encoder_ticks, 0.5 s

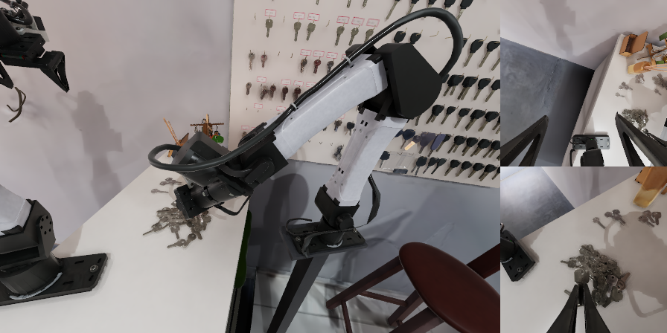R joints 89 88 45 -9 28 43, 87 58 92, 48 55 -68, 63 -76 -16, 6. L joints 12 77 98 -86 6 11, 267 351 307, 45 0 -89, -1 -100 0, 92. Camera -261 11 415, 81 -25 -52, -23 -97 11
3058,3044,2558,1950,2371,2533,6,2185,2921,3163,1073,2115,2177,92

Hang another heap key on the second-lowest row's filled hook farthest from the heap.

2936,2794,2613,1660,2451,2578,2,2185,2921,3163,1073,2115,2177,92
